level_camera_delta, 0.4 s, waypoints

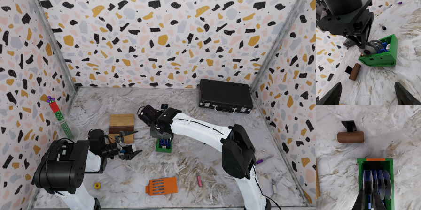R 43 738 492, 6 86 50, 99 0 -10, 14. L -72 755 441, 88 18 43, 24 62 -75, 84. Camera 848, 2 75 66, 100 -3 0

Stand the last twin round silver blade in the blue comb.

R502506499500501499486 L499499501499499500501
